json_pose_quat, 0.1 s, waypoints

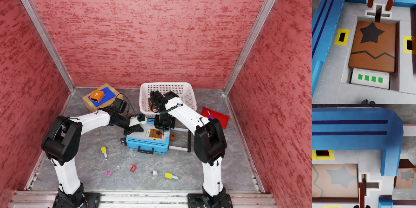R 318 -93 127, 1 1 -100, -15 -99 -1, 3. L 334 29 94, 0 -76 -65, -100 1 -1, 0. Camera -135 -45 882, 64 -1 -77, 1 -100 1
{"right": {"position": [0.318, -0.093, 0.127], "rotation": [0.004, -0.997, 0.077, -0.003], "gripper": 0.003}, "left": {"position": [0.334, 0.029, 0.094], "rotation": [0.294, 0.638, -0.645, 0.301], "gripper": 0.000}}

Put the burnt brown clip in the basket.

{"right": {"position": [0.317, -0.094, 0.144], "rotation": [0.031, -0.995, 0.087, -0.036], "gripper": 0.000}, "left": {"position": [0.326, 0.040, 0.068], "rotation": [0.290, 0.661, -0.641, 0.262]}}
